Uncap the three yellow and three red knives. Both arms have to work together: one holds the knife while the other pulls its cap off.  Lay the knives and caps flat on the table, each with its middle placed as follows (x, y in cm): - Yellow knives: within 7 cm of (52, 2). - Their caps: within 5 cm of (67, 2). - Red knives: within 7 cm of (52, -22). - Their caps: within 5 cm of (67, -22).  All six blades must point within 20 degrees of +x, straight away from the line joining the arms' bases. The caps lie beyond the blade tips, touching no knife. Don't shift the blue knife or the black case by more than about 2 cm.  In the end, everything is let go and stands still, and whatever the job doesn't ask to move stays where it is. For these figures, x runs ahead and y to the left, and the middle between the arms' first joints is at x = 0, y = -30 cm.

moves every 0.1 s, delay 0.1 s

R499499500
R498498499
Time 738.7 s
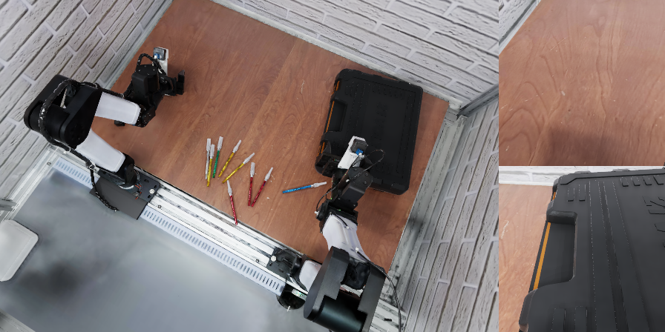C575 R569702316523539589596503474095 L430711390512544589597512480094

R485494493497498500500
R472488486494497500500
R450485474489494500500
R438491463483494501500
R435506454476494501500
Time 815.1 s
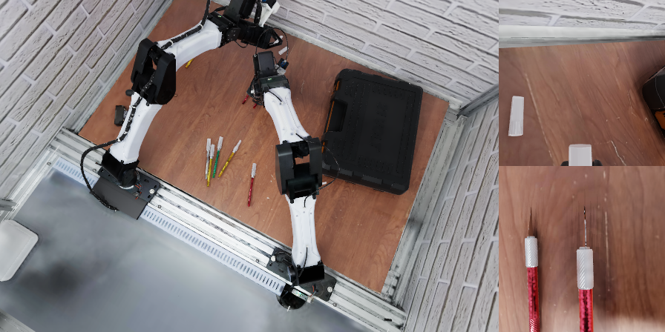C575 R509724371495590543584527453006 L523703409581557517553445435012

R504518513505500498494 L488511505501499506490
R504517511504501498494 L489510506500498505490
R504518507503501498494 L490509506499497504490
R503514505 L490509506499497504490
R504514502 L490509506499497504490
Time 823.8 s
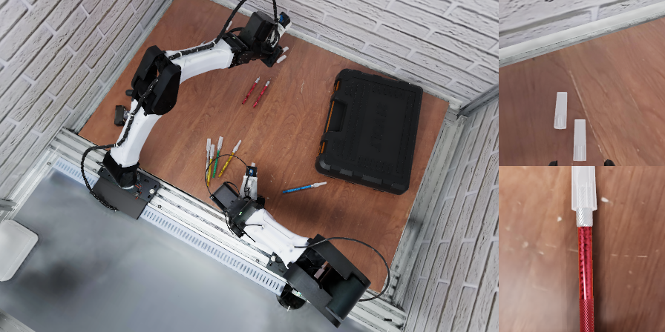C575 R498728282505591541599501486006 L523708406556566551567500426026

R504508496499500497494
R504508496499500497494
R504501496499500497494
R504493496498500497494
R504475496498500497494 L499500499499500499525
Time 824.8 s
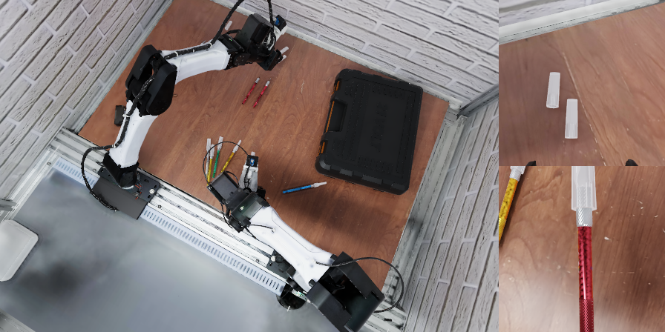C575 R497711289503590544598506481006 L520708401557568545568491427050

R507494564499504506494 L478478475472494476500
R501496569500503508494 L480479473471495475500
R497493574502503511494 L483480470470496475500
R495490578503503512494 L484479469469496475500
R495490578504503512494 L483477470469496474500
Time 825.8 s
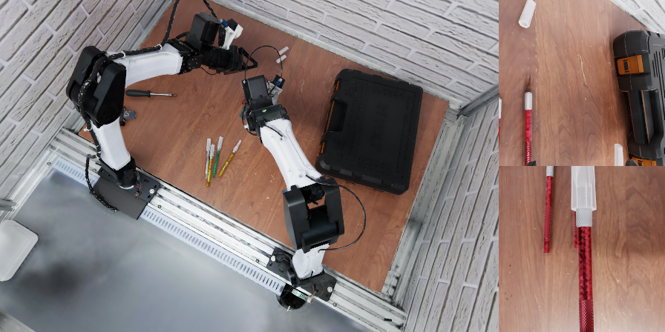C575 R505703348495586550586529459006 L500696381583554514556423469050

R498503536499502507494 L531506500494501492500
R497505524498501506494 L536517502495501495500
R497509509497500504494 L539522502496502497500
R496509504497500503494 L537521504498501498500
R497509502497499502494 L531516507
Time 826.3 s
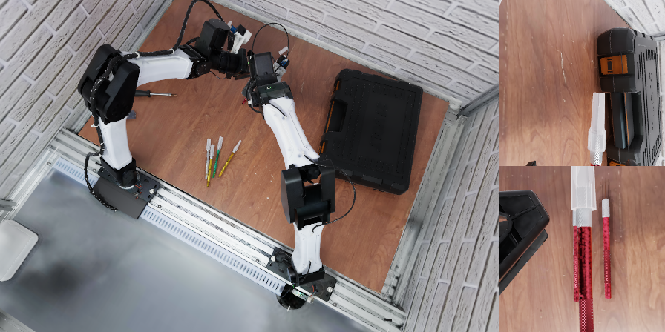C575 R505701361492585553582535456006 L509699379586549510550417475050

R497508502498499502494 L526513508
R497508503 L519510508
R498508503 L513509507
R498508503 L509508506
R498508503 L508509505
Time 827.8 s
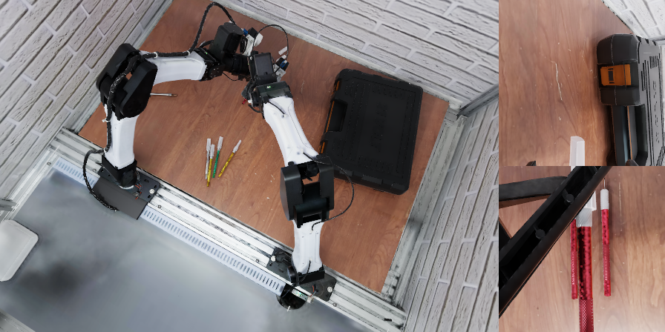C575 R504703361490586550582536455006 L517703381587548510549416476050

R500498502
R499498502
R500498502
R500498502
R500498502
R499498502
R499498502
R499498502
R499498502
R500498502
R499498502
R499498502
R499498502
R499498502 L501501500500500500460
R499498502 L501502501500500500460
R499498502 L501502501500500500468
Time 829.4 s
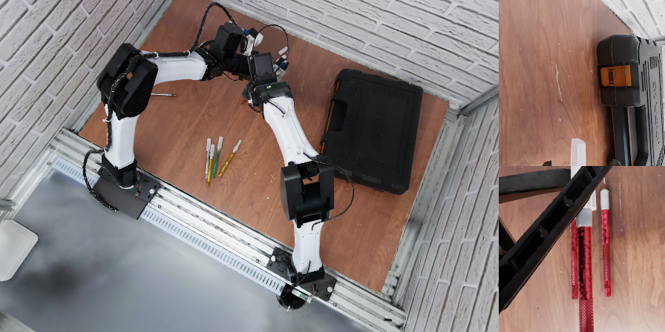C575 R504703361490586550582536455006 L517703381587548511549416476022

L502501501500500500489
L501502500500500500490
L501502500499500500490
L500503500499500500490
L500502500
R499500499 L502502504
R498500497 L505502508
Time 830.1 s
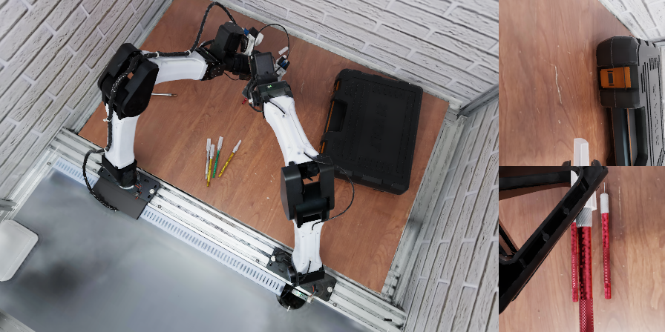C575 R505703361490586551582536455006 L518703382587548511549416475011

R496500492 L511502521
R492501486 L515504531
R487502479 L518506540
R478501469496495501494 L516507549500496503490
R470498464494492502494 L510507554501492503490
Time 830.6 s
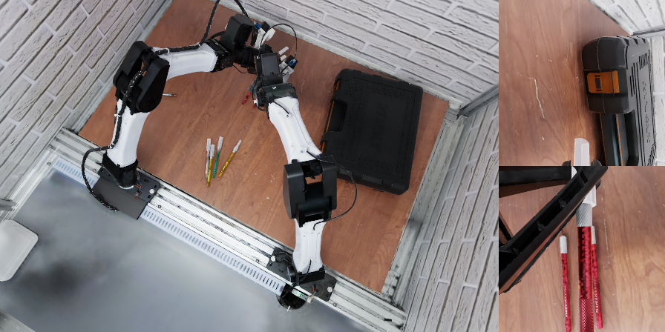C575 R510704365496583556579537451006 L527702387589545502544414473011

R470495466494492502494 L505505550501492503490
R491493483497497500494 L493508531502496506490
R506495490 L487513520504500509490
R520503499496501494494 L473517522511504513490
R528512507494501490494 L463518531519507516490
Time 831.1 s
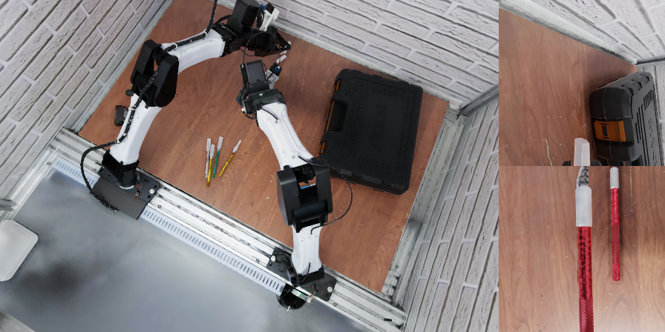C575 R500705358490586551582536456007 L530701403588546510546417469011

R538524516492500484494 L454518539524509518490
R544540519489500480494 L451519540527510520490
R539549510488499481494 L457520532524510519490
R532548503489499484494 L464521522520510518490
R521540496492499489494 L477520510513508514490
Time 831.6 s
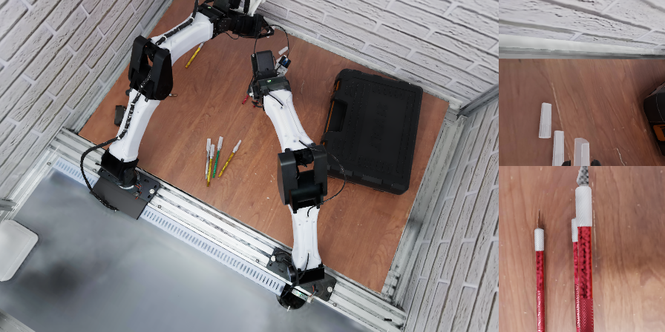C575 R512715367502589545585522453007 L516702419582554519554438443011

R513532497496499492494 L485518502507505510490
R508527498498499495494 L491515499503503507490
R507528499499499496494 L492513499501501505490
R507529496498499496494 L493512499499500505490
R507527494497500496494 L493512499498500504490
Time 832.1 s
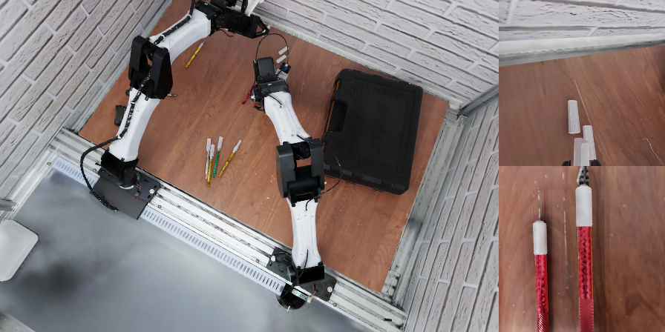C575 R514725368506590543587517453007 L513704420579558519554448434011

R507519494497500496494 L493511499498499504490
R507513494497500496494 L494510500499499504490
R508514492497500496521 L494509500499499503490
R508513492496500496521 L494510500499499503490
R508514491496500496517 L494509499499500503490
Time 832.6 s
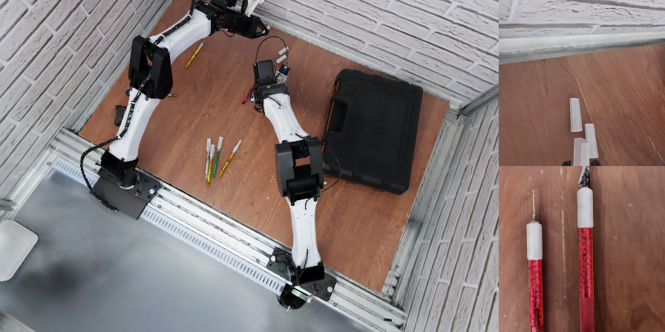C575 R514727369505589544587518454017 L513704420579559519555449434011

R509516488494500496500 L494509499499500503490
R509516488494500496500 L494509499499500503490
R508515488494500496500 L494509499498499503490
R509515488494500496500 L495510499500499504490
R508515488494500496500 L496511499501499505490
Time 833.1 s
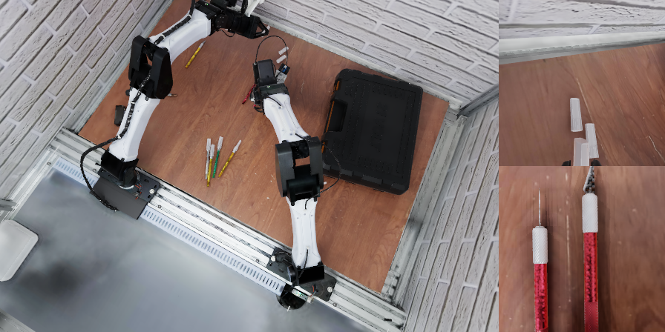C575 R514727369505589545587518454026 L512704420579559519555449433011

R508510488495500495500 L500515497508498509490
R508505488496501495500 L503518495514497514490
R508487488498501494500 L507518494522496518490
R507469488501502493500 L514503494529497519490
R506458487502502492500 L516491500533498516490
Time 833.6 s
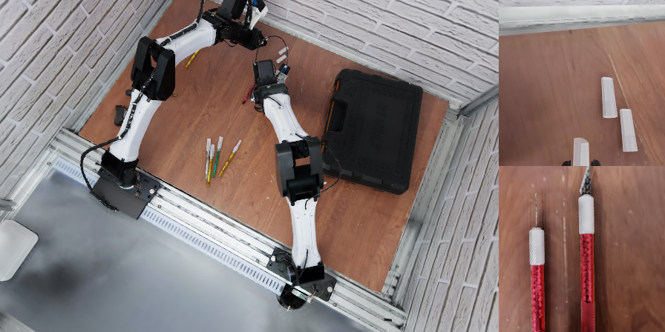C575 R515727369507589545587517454026 L512718418568569526563464431011

R505449488504502493500 L514486507534497514490
R494455475503501494500 L507492515527496509490
R485467462500501494500 L503500517520496506490
R474478442496501494500 L502505517513496503490
R468483433495502495500 L502518513508497502490
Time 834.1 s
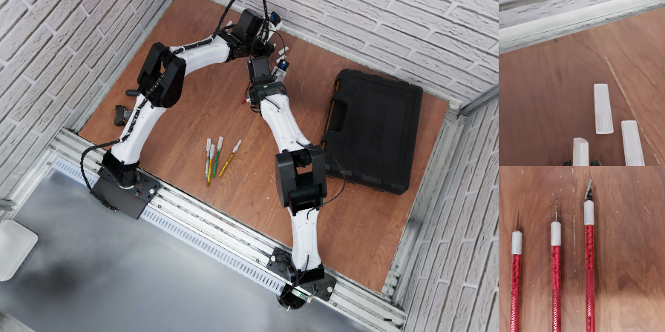C575 R512714363511587548588514454026 L519720417559567546565494424011

R466483426494502495500 L501526509504498502490
R468480425495503495500 L501525506502498502490
R471479426495505494500 L502512505
R473481425495506494500 L502505504
R475484424494506493500 L501505503502499501516
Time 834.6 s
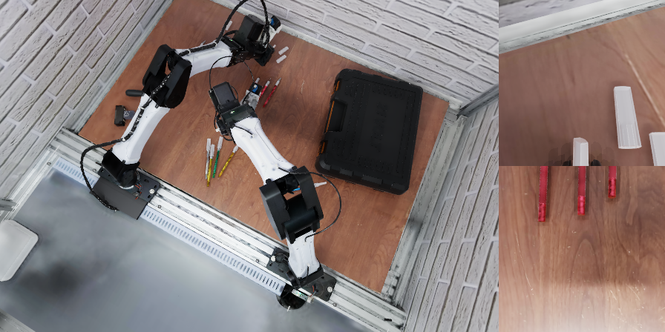C575 R492709338512589543590509457026 L519726419557565549567498425011

R478486422493506493500 L500505501501499501516
R485491429494506493500 L500505501501499501514
R491495437494506492500 L500503501
R504507456496506493500 L500501501
R512515472498506493500 L499500500
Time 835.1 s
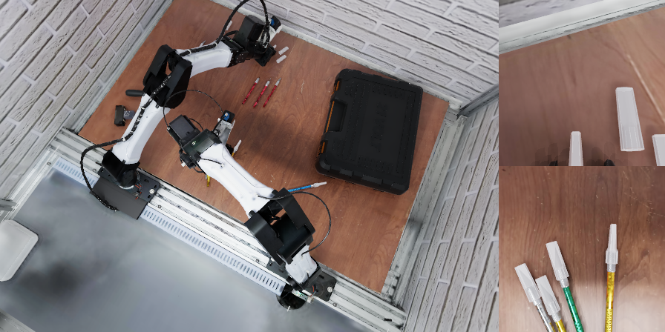C575 R476706314514592537590504457026 L519727420557565550567498426026

R518522484499506494500 L495483496
R516522491501504495500 L490466492
R513519496502503496500 L486450488
R512518497501502496500 L484433487
R511512498501502495500 L488437492503499499500
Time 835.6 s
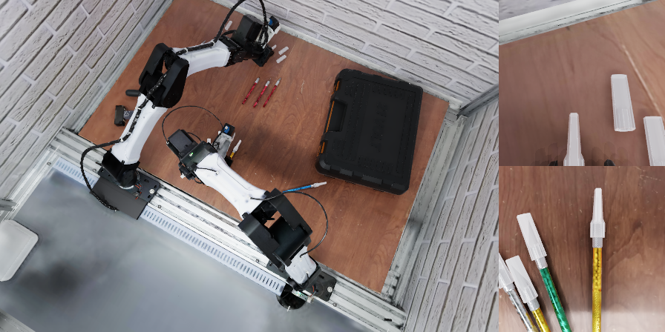C575 R476714309516592535589501454026 L517723417556567548567498426026

R512510496500502495500 L490453494
R514509495499502494500 L492479494
R515508494499502493500 L492497493498500503500
R515508493499502493500 L492501494498500504500
R515508492499502493500 L494497496
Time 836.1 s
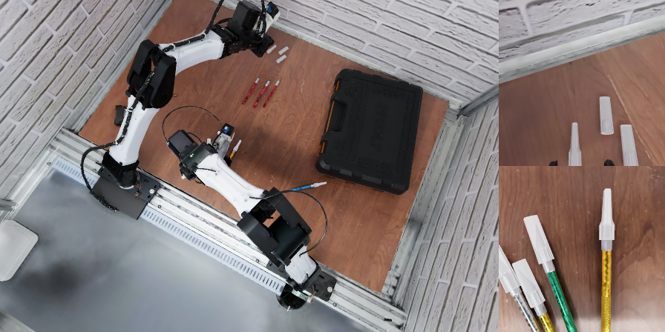C575 R475715310515592536589504454026 L516709416558564550567498425026

R516507493499502493500 L495495497
R516507493498502493500 L496494497
R517507493498501493500 L496493498
R516507493498501493500 L496493498
R516506492498501493500 L496493498
R515507492498501493500 L496493498
R515506492498501493500 L496493498
R515506492498501493500 L496493498
R516506492498501493500 L496493498
R516506492498501493500 L496493498
R516506492498501493500 L496493498
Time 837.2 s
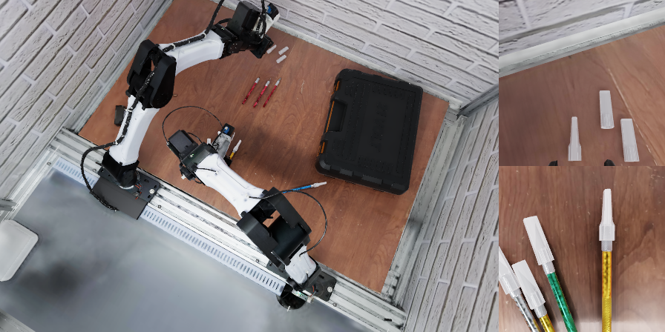C575 R475715310515592537588504453026 L515710415557566549566499425026

R516507492498501493500 L497492498
R516507492498501493500 L499490500
R513505494499501494500 L499491501
R511503495499501495500 L499492501
R511503495499501495500 L499492501
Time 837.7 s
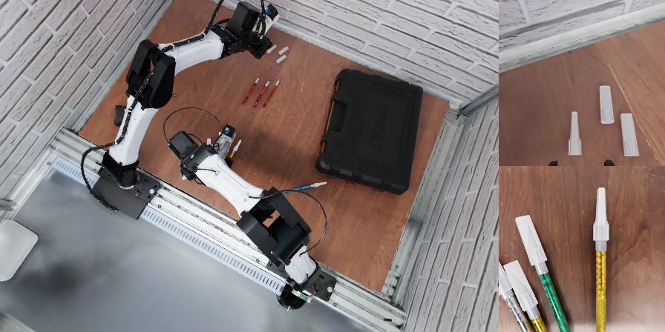C575 R476716310516592536588503453026 L514710415556566549566499425026

R511503495499501495500 L499492501
R511503495499501495500 L499492501
R511503495499501495500 L500492501
R511503495499501495500 L500495500
R511503495499501495500
R510503495499501496500
R507502496499501497500
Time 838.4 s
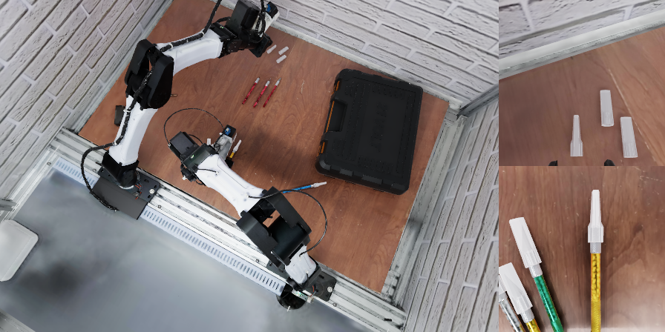C575 R478716309519591536588501453026 L514708415557565550567499425026

R504500498
R502499499
R502499499
hold
R501501499
R501503499
R501509499
R501516499500502500500
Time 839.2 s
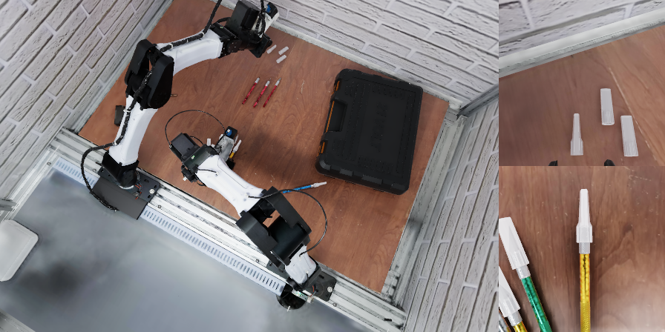C575 R479717309521591535588499453026 L514708415556566550567499425026

R500520500
R499522501
R498519501
R497517502
R497514503
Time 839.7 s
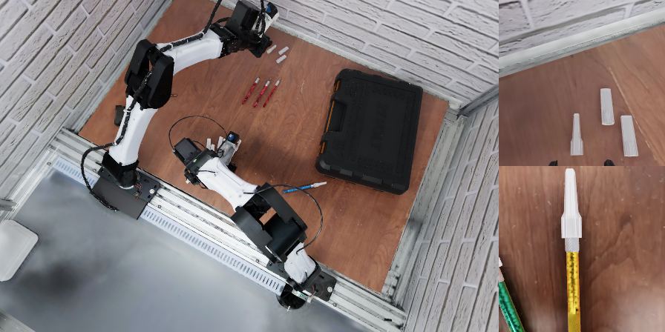C575 R480724307522591534587497451026 L514708415556566550567499425026

R497514503
R497510503
R498507502
R498504502
R499504501
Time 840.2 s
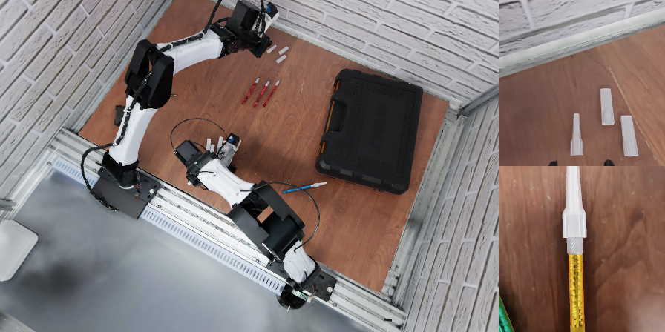C575 R480728308521591535587498451026 L514708415556566550567499425026

R499504500
R499504500
R499504499
R500504499
R500504499
R501504499
R501504498
R501504498
R501504498
R501504498
R500504498
R500504498
R501502499499500500490
R502500501500501500489
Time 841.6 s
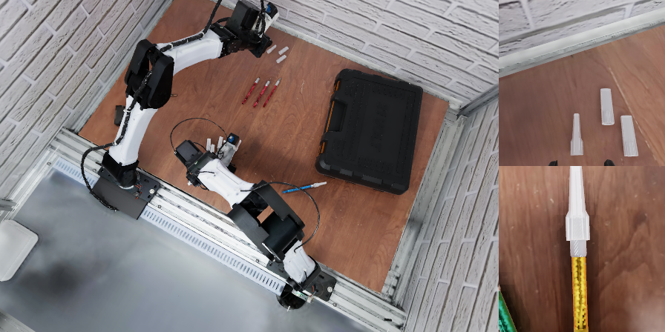C575 R479728309521591536587499451024 L514708415556566550567499425026

R502500500499500500490
R502500499
R501500498
R501500498
R501500498
